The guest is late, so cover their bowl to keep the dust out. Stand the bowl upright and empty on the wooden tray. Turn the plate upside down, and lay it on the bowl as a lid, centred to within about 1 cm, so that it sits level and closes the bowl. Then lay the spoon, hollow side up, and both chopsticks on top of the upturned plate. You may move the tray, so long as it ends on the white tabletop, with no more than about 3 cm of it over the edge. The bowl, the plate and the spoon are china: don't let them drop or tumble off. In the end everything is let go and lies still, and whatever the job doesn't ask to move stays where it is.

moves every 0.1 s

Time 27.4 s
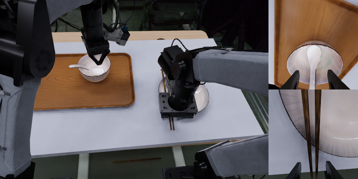C553 R536635320500600501600499501045 L474620370498600500538501408051

R501501499500500500484 L499526496495505498500
R501501499500500500484 L499527494495505498500
R501501499500500500484 L499527492495504499500
R501501499500500500484 L499526492496503500500
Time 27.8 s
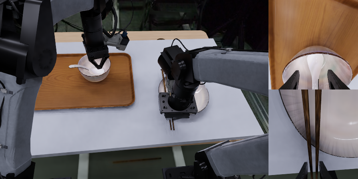C553 R536635321500600501600500501019 L474627371500600498534498406051

R501500499500500500486 L499524492497501500500
R501501499499500500490 L499522492497501500500
R501501499499500500493 L499519492497500501500
R501501499499500500494 L499517492497500501500
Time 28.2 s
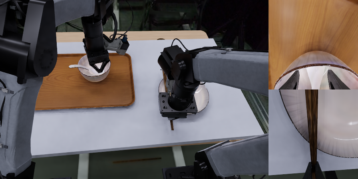C553 R536635321500600502600500501007 L474632370501600498533498406051

R500501498500499500495 L498516492497500501500
R500501498500499500495 L498516492
R500495499 L498515493
R501489499 L498514492
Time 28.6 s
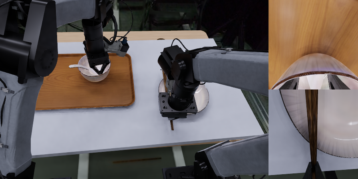C553 R536635321500600502600500501007 L474634370501600498533498406051

R498479507 L499512493
R493470517501499500495 L499511493
R486470535504498501495 L499510493
R483476544504498501495 L499510493
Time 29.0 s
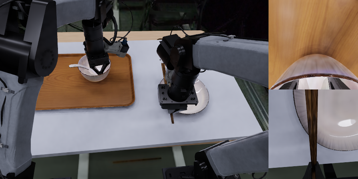C553 R534628325501600500600499502007 L474635370500600497533497406051

R486484537 L499510493
R487489537 L499507495
R486492540502498500495 L500504497
R485494541 L500502499
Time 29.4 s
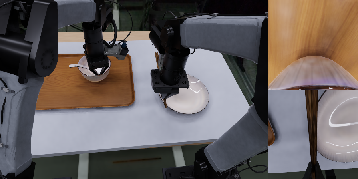C553 R530627336501600499600499504007 L473636369500600496533496406051

R484496542
R484498544502498501495
R484499542
R485503542
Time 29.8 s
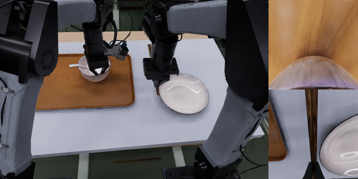C553 R525628349501600500600499506007 L473637369500600495533496406051

R485505542502499500495
R486507540
R488510534501498500495
R490511529
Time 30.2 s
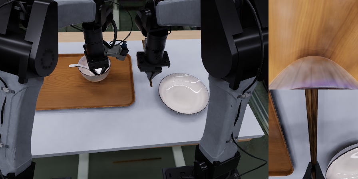C553 R521632359501600499600499508007 L473637369500600495533496406051

R492511525
R493509522
R495508518503499501495
R496507514503499501495
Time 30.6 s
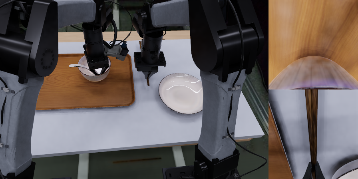C553 R519637364501600499600499509007 L473637369500600495533496406051

R497506512
R498506510
R498507509
R499507508
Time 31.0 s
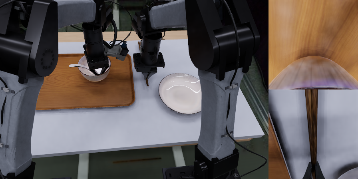C553 R519639365501600500600499510007 L473637369500600495533496406051

R499507507
R500505505
R500504503
R501504502
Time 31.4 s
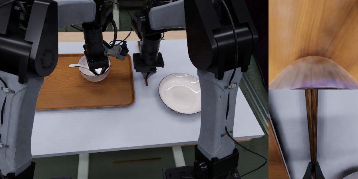C553 R518640366500600501600500510007 L473637369500600495533496406051

R501504503
R501504502
R501503502
R500502502
R500500502
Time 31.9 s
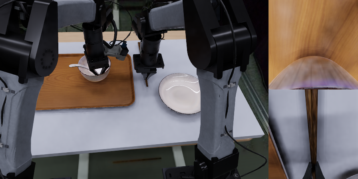C553 R518641366500600500600500510007 L473637369500600495533496406051

R500499503
R500499502
R499499502
R499499502
R499499502
R499499502
R499499502
R499498502
R499498501
hold
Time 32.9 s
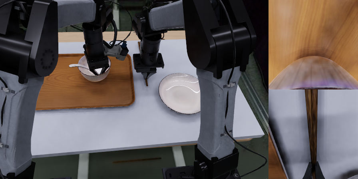C553 R518641367500600501600500509007 L473637369500600495533496406051

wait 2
R500500500
R500501500
R500501500500500500520 L500500500500500500492
R500501500500500500520 L500500500500500500492
R500501500500500500513 L500500500500500500484
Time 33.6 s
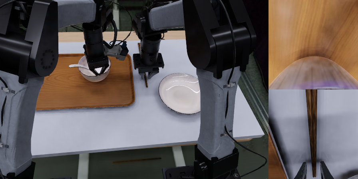C553 R518641367500600501600500509026 L473637369500600495533496406041

L500499500500500500484
L500499500500500500484
L500499500500500500484
L500499500500500500492
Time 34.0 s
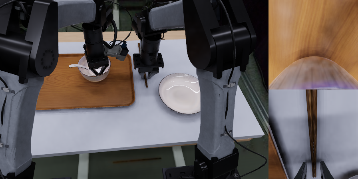C553 R518641367500600501600500509026 L473637369500600495533496406038

L500499500500500500492
L500494500500500500492
L500488500
L501476501
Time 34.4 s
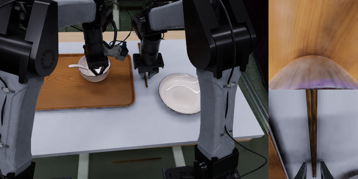C553 R518641367500600501600500509026 L473636367499600493533494406038

L502465504
L502455506505501497490
L502450506506501496490
R500494499 L498448495507503491490
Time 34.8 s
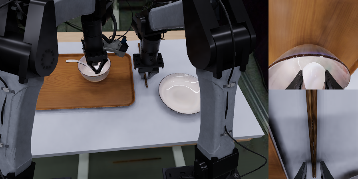C553 R518641367500600501600500509026 L473629366499600490533491406038

R500487499 L495444490511504486490
R501481499500500497500 L488450476511505483490
R500475500502500495500 L485462468510505483490
R500475502503501495500 L487475466507506485490
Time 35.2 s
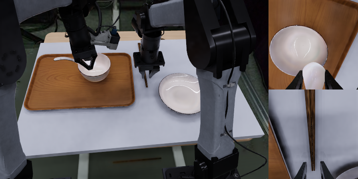C553 R519638366502600498600498510026 L468618359513599499530495405038

R501476499505501490509 L488485463505506487490
R502477496506501487509 L488490462506506487490
R503477494506501485500 L487491462506506487490
R504478493507501484507 L487492462507506487490
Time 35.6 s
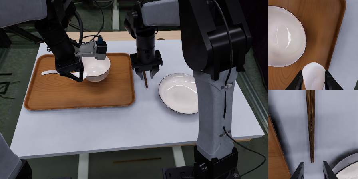C553 R519636362515599497598486511036 L462618346523597501526494404038

R506478492509501483507 L488495463507506488490
R507479490509501482500 L489497463506506488490
R510481486509502481506 L489500464507506488490
R512483482508502481506 L488502465508507488490
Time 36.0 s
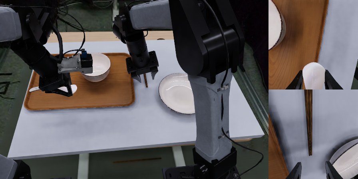C553 R519634358531595500594469511045 L456621334533594503523495403038

R514486480508502481500 L489503465507507488490
R515487480508502481500 L491507467508507487490
R515488481508502481500 L491511469509508486490
R515489482508501481500 L493512470509508487490
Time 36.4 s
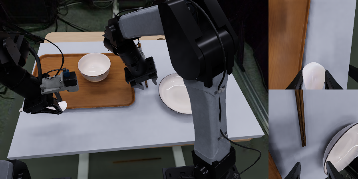C553 R522634351548588502587452511046 L450627322543590504520494402038

R515491485508501481500 L496513476510508487490
R515494488507501482500 L498513483510508488490
R515496490507501483500 L499512487510508489490
R514500491505501484500 L501510490508507490490
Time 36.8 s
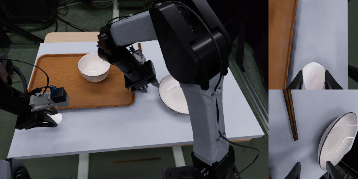C553 R524633348560580505580440508046 L448632316552585507516498401038

R514501492504500485500 L503510493506506492490
R512501494503500487500 L504509496506504494490
R511499495503500488500 L504508498505503495490
R510499496503499489500 L504506497503502495490
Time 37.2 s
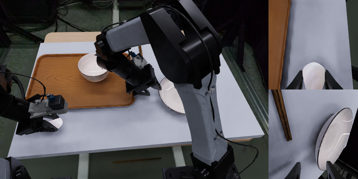C553 R526634346567574505573432506046 L448637314556583507512501401038

R509499497503499490500 L503506497502501495490
R508497497503499492500 L503503498503501496490
R507497498502499493500 L503503499503501497490
R506496498502498495500 L503504499502500497490
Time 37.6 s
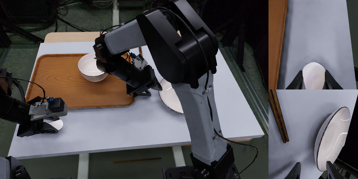C553 R527634346570571505571430505046 L448639314557582508511502401038

R505497498502498495500 L503503498501500497490
R505496498502498495500 L503502497
R505497498501498495500 L502502497
R504497498501499496500 L502502496
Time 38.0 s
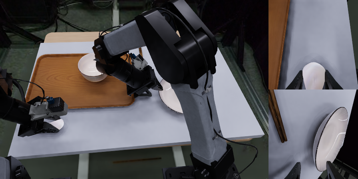C553 R527634346572569507569428505046 L448639315559581508511502401038

R503498499 L502502496
R502499499 L501502496
L501502496
L501502496
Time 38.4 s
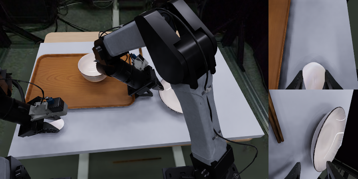C553 R528634345573568508568426505046 L448639315559580509511503401038

L501502496
L500502496
L500502496
L500502496
L500502496
L500502496
R502502499 L500502496
R504503499 L500502497
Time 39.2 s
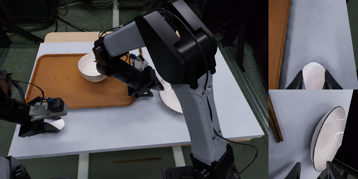C553 R528634345574567507567426505046 L448639315560580509511503401038

R506505500500500501495 L499502497
R507506503501500501495 L499502497
R508505504500500501489 L499502497
R508504504500499501492 L499502497
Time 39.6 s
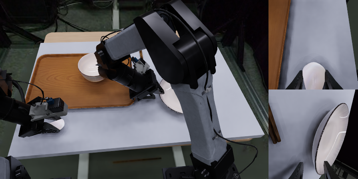C553 R530636344574567507567426505036 L448639315560580509511503401038

R507502505 L499502497
R507501505500499501491 L499502497
R507502506501499501492 L499502497
R506501505 L499502497
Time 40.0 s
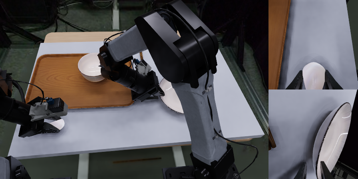C553 R531638344574567507567426506026 L449639315560579509511503401038

R506500505501499501494 L499502497
R505500506501499502494 L499502497
R505499505 L499502497
R503497505 L499502497
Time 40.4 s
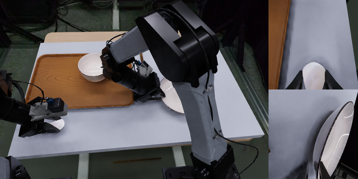C553 R533639344574567507567426507021 L449639315560579509511503401038

R502495506 L499502497
R501495506 L499502497
R501495506 L499502497
R501495506 L499502497
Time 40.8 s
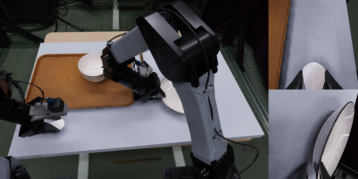C553 R533640344574567507567426507020 L449639315560579509511504401038

R500495505 L499502497
R499495504 L499502497
R499495503 L499502497
R499497502 L499502497
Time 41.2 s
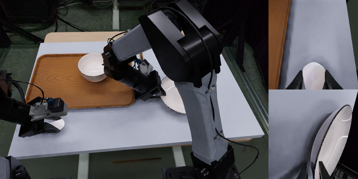C553 R533638345573568508568427506020 L449639315560579509511504401038

L499502497
L499502497
L499502497
L499501497
L499499497
R500500500500501500480 L499499497499500501527
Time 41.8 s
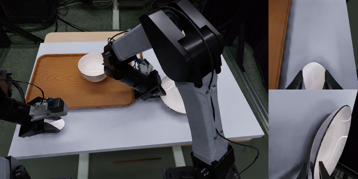C553 R533638345573568508568427506014 L449639314560580509511503401042

R500500500500501500480 L499499498500500502527
R500500500500500499495 L499497501501500501517
R501499501500500499495 L499494506
R501498502501500498495 L499493508503500499500
